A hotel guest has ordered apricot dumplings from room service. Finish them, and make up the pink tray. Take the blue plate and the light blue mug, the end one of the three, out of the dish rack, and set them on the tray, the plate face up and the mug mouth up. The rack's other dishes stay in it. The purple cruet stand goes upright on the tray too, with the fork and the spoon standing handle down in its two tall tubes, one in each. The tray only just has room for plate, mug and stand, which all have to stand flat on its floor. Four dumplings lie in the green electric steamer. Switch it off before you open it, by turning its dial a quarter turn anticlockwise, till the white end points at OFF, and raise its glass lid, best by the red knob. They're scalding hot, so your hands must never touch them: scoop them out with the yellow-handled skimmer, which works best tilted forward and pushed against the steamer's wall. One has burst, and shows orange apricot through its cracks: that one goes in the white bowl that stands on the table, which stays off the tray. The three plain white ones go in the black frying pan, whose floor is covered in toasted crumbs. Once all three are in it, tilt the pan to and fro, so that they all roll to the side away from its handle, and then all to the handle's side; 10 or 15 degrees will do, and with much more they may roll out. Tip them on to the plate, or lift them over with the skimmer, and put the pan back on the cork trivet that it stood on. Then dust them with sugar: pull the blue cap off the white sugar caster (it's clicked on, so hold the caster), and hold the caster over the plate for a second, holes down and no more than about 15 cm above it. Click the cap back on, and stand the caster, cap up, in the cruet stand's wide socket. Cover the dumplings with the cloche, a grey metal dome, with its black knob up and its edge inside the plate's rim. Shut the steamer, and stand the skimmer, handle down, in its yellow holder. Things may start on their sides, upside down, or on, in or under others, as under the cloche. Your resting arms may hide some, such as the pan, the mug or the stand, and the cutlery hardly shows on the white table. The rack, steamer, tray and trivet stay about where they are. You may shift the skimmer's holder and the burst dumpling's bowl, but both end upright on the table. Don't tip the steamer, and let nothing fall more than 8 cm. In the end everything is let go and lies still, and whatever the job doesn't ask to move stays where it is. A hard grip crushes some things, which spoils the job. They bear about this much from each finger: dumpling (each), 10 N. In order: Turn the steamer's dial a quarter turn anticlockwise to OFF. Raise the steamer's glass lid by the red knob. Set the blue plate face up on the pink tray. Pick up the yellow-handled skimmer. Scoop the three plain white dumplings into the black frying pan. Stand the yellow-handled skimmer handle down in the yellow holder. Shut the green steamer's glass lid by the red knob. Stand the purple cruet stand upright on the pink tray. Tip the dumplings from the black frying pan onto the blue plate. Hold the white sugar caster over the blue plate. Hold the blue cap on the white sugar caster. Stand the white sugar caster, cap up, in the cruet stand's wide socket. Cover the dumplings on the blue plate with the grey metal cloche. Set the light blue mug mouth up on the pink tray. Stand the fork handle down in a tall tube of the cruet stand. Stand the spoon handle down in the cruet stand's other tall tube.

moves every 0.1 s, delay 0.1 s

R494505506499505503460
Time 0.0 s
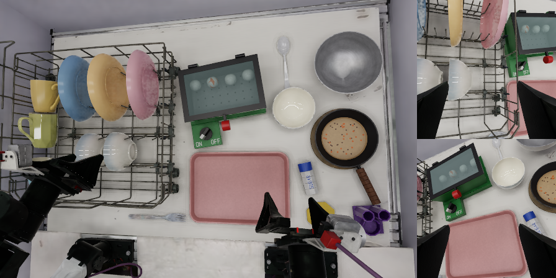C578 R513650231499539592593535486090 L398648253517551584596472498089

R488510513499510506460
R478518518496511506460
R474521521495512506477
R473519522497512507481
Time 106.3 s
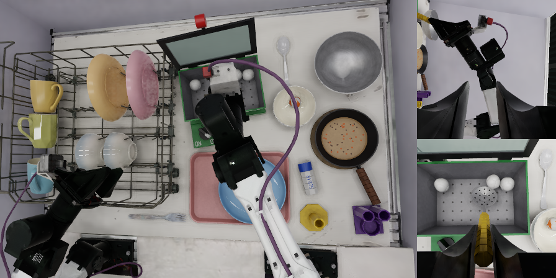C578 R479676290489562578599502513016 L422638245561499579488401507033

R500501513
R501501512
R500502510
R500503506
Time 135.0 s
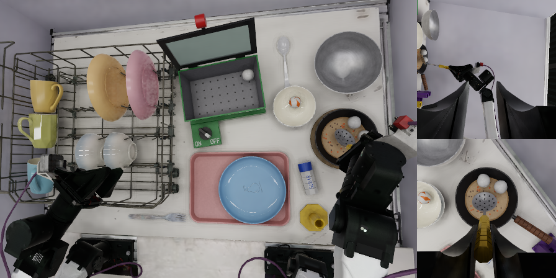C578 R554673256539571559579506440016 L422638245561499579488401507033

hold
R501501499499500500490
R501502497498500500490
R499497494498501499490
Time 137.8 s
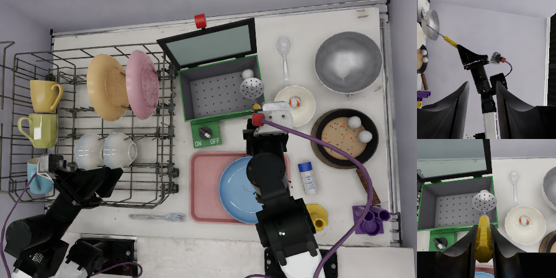C578 R498656276490537592599510507016 L422638245561499579488401507033

R485531510491493504490
R495524517489496505490
R499513517492499506490
R503505518495501506490
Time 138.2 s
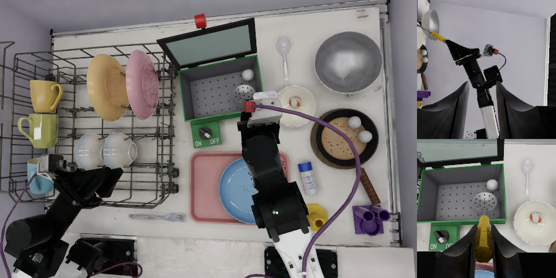C578 R495667280484548586599512511016 L422638245561499579488401507033

R501503513497501506490
R500504512498500505490
R499509507498500504490
R498509502499500504490
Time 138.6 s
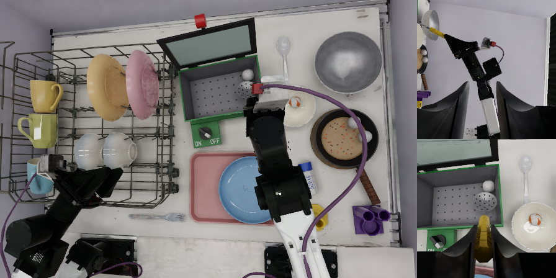C578 R497669284484551585598515509016 L422638245561499579488401507033

R496507499500500504490
R497509499500500503490
R497512499
R498515498
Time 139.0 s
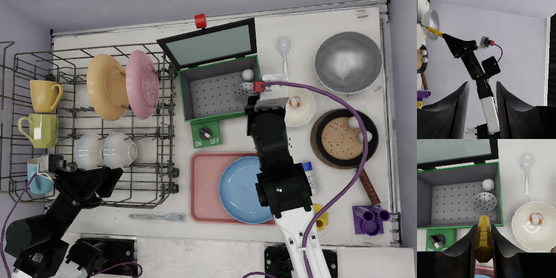C578 R497669284484551584598515510016 L422638245561499579488401507033

R498517498
R498514499499501503490
R498510500
R497507500
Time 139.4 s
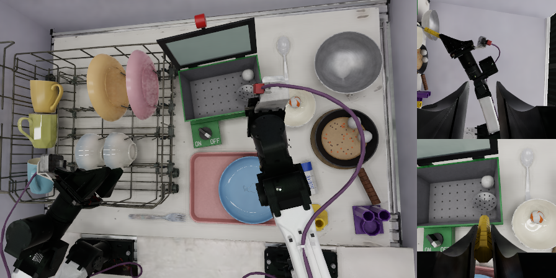C578 R497672283484552584598515510016 L422638245561499579488401507033

R497505500
R498505500
R498505500
R498505500
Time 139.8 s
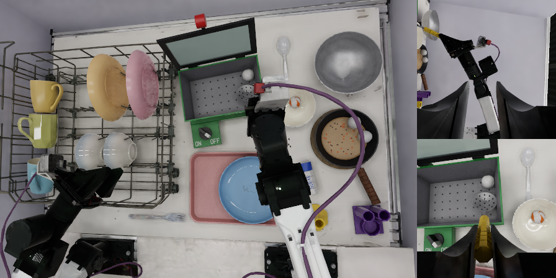C578 R497673284484552584598516509016 L422638245561499579488401507033

R498504499
hold
hold
hold
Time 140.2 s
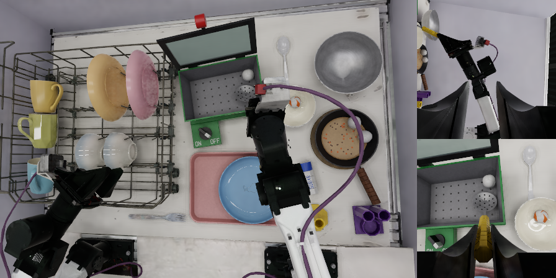C578 R496674284483551584598518508016 L422638245561499579488401507033

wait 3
R500501501501500499490
R500502502502499498490
R499507504
R499510505500499498490
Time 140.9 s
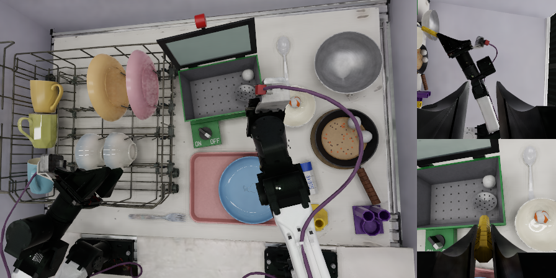C578 R496675284483551585598518508016 L422638245561499579488401507033

R498508510
R498505515
R498500518
R498500519
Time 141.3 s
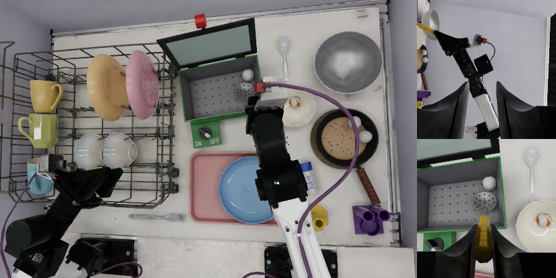C578 R495677287483550585598519509016 L422638245561499579488401507033

R498499517
R498499515
R499499515
R500499515499500497490
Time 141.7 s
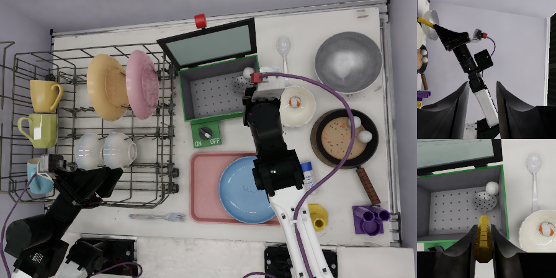C578 R494677291482550585598519509016 L422638245561499579488401507033

R501499514499500497490
R501499513499500497490
R502499508499500497490
R503499506499500497490
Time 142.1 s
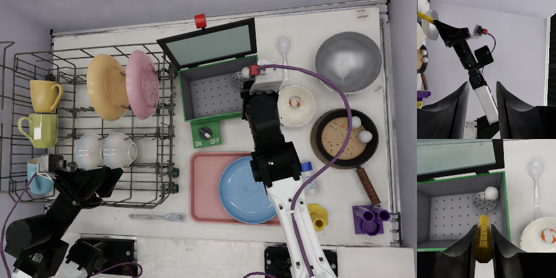C578 R493677294482550585598519509016 L422638245561499579488401507033

R503499505
R503499505
R503492507506500497490
R503485508513502496490
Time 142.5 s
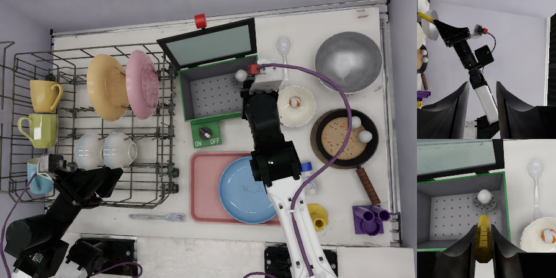C578 R493677294482550585598519510016 L422638245561499579488401507033

R501486502517502496490
R500488495521502495490
R500489489522503494490
R499489488522503494490
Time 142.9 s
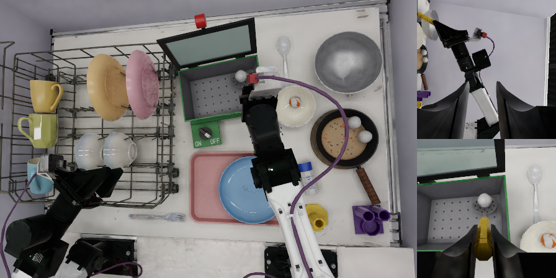C578 R493678292482540590598515512016 L422638245561499579488401507033

R500488488523504495490
R500486488523504495490
R500491486521504495490
R501496485518504494490
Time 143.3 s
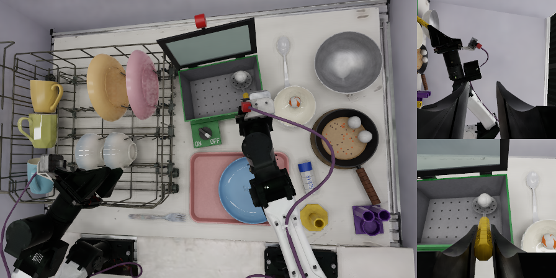C578 R491681287484527595599509514016 L422638245561499579488401507033

R502501482512503494490
R503506480507503493490
R503490480505503494490
R502474481504502494490
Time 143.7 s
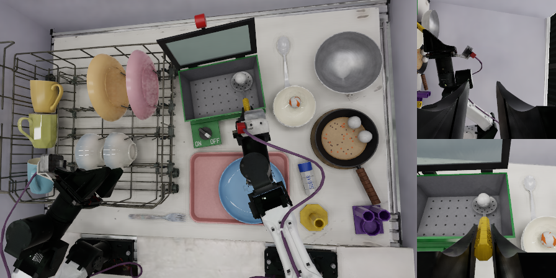C578 R490683282486519597599503514016 L422638245561499579488401507033

R501458482505502496490
R499446484507502498490
R498448488508501500490
R496452493508501500490
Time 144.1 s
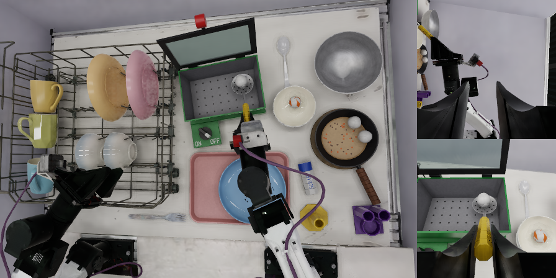C578 R490672277486515598599501514016 L422638245561499579488401507033

R498466497506501500490
R499478498504501499490
R500483499503501499490
R500483499503501500490
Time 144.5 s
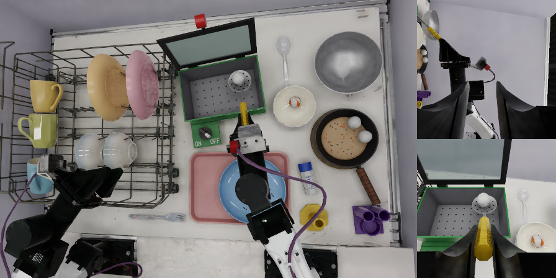C578 R489668276486513598599500514016 L422638245561499579488401507033

R500482499504501500490
R499480500504501501490
R499481500504501501490
R499485500503501501490
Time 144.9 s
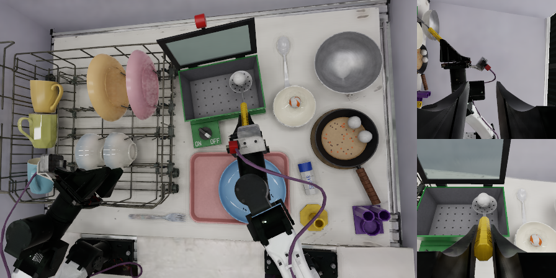C578 R489667276486513598599500514016 L422638245561499579488401507033

R500494500
hold
R500504500
R500503500
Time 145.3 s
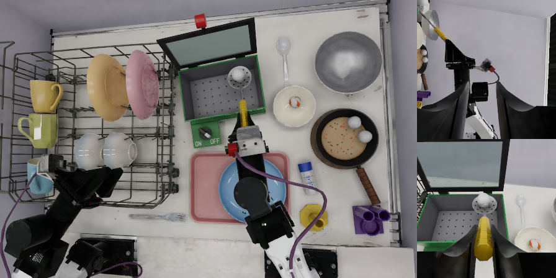C578 R489663276487510599599500513016 L422638245561499579488401507033

R500503500
R499502500
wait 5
R514502494498506499490
R528503487496513497490
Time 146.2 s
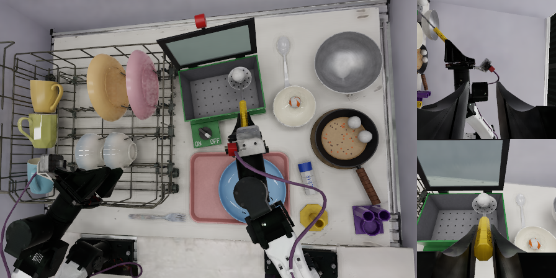C578 R489664276488511599599500513016 L422638245561499579488401507033

R528502486497513497490
R533494481500515499490
R535492477501515500490
R536495476501515500490
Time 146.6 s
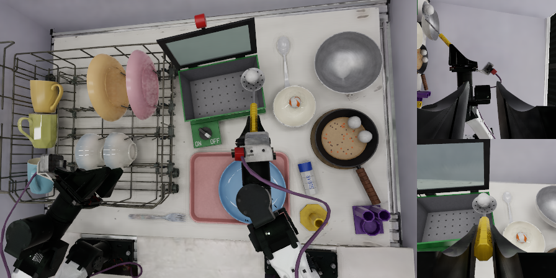C578 R496660273498510600600499502016 L422638245561499579488401507033

R539505472500517500490
R541517471498518500490
R537525474496516500490
R537531474496516499490
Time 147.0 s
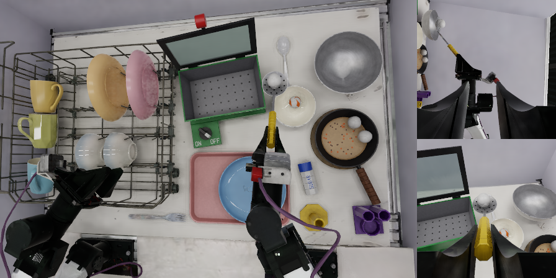C578 R508656264515505599599500485016 L422638245561499579488401507033

R537532474497517500490
R537534474497517500490
R538532473497517500490
R539530473498517501490
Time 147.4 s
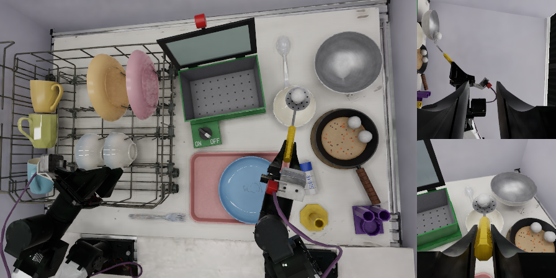C578 R517662257528506596596499472016 L422638245561499579488401507033

R538530474498516501490
R538535473497516500490
R539539473495516499490
R536540474494515499490
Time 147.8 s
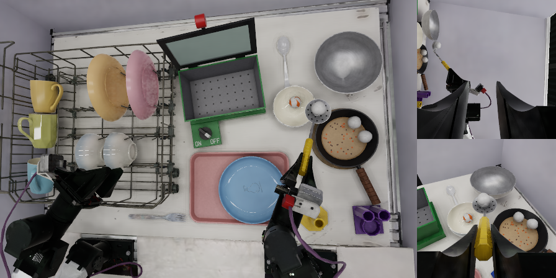C578 R526667249541504591591500459016 L422638245561499579488401507033

R535542475492514501490
R533545476490512502490
R525540481490509502490
R520535488487506504490
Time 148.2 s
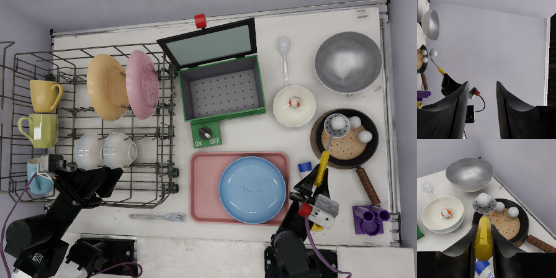C578 R536673243552507585585501448016 L422638245561499579488401507033

R514528496486503507490
R513523502483501510490
R511513507484500512490
R507509510484499514490
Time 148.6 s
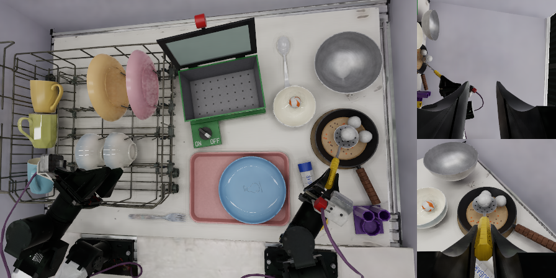C578 R542677242555520581582500443016 L422638245561499579488401507033

R506511510483498514490
R507512509483498514490
R507510508484498514490
R506508507485498513490
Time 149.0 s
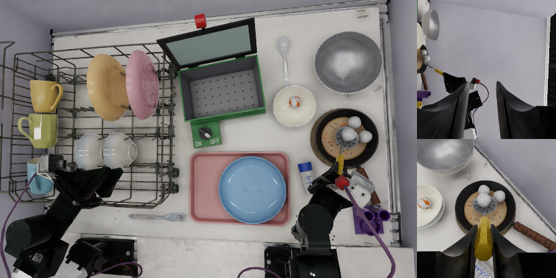C578 R546677247553538576582500442016 L422638245561499579488401507033

R505504507487498513490
R505503507487499513490
R506504507487499513490
R507504507487500512490
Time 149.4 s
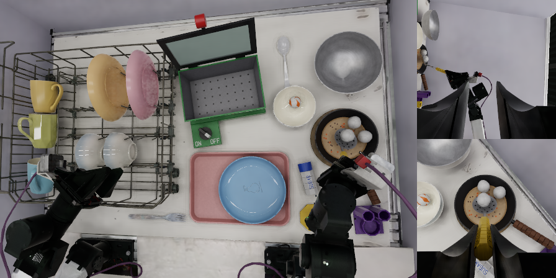C578 R548675250549550572582502443016 L422638245561499579488401507033

R508504507488500512490
R509504507489501511490
R510502507490501511490
R509502506492502509490
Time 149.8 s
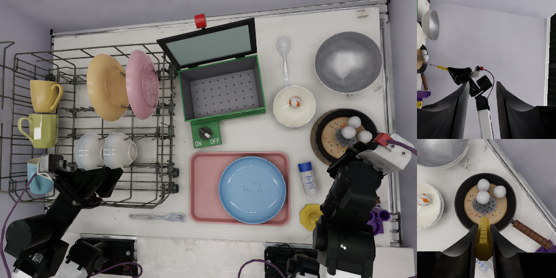C578 R552673255544562565581503442016 L422638245561499579488401507033

R508502505494502507490
R504504501496501505490
R502505498497501504490
R501506496497501504490
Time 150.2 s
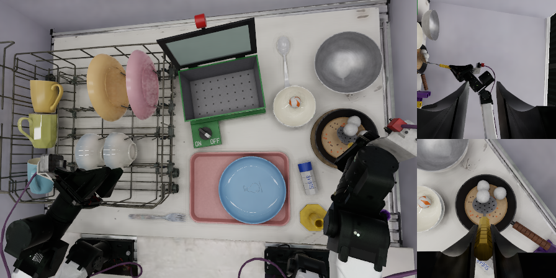C578 R554672257542565563581504441016 L422638245561499579488401507033

R501505497498502503490
R500500491498503502490
R499496486497504501490
R496484484499503500490
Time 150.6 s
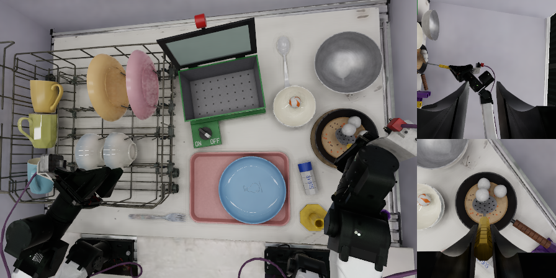C578 R553673256541567561581504441016 L422638245561499579488401507033

R493472483503503498490
R492466486506502497490
R491468489507501497490
R496482492504502498490
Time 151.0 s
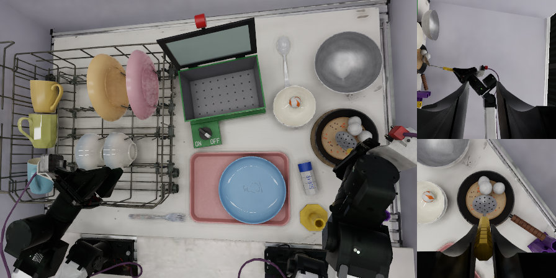C578 R551663253543563565581505442016 L422638245561499579488401507033

R499495494
R500502494498502500490
R500503495498502500490
R500503496
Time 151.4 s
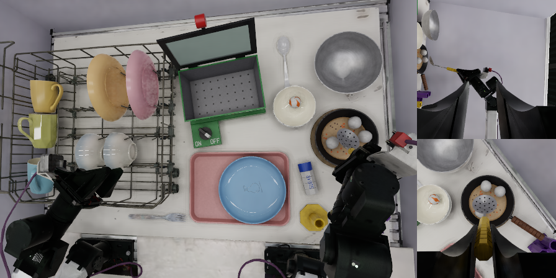C578 R551662252543562566581505442016 L422638245561499579488401507033

R500502496
R500502497
R500501497
R500501498
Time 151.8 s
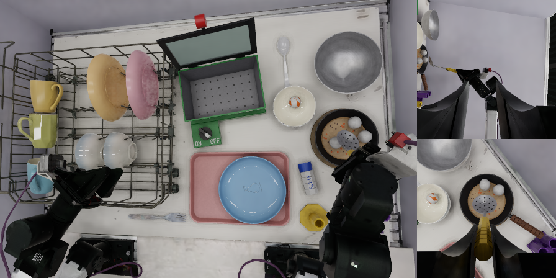C578 R551662252544562565580505440016 L422638245561499579488401507033

hold
hold
hold
hold
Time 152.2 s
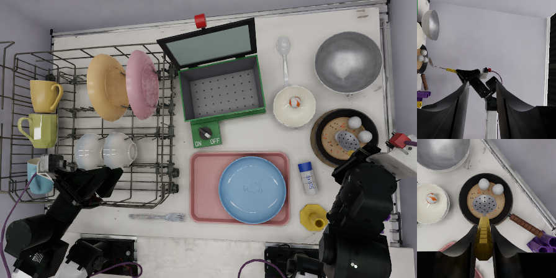C578 R551662251545562564580505440016 L422638245561499579488401507033

hold
hold
hold
hold
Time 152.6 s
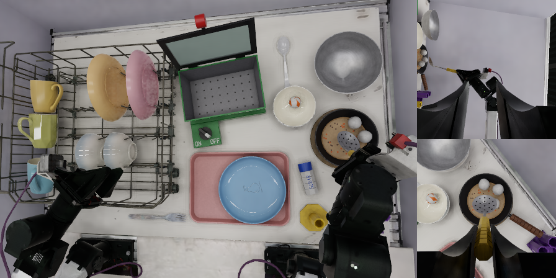C578 R551662251545562565580505440016 L422638245561499579488401507033

hold
hold
hold
hold
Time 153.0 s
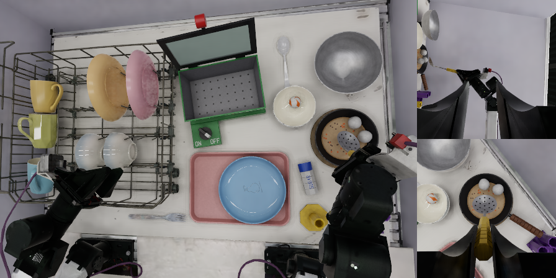C578 R551662251545562565580505440016 L422638245561499579488401507033

hold
hold
hold
hold
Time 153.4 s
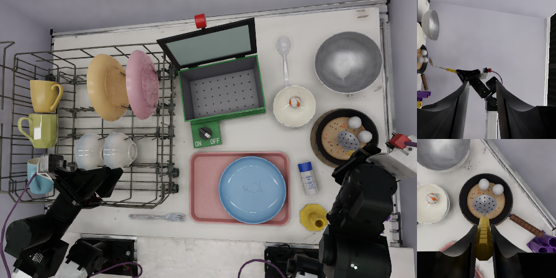C578 R551662251545562565580505440016 L422638245561499579488401507033

hold
hold
hold
hold
